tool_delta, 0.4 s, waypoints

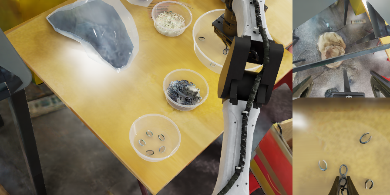R 328 818 745, 21 96 18, 65 0 -76, 14. L -282 523 303, -16 89 43, 94 1 34, 93. Camera 835, 9 83 56, 99 -11 0

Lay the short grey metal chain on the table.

R500500500500499500496
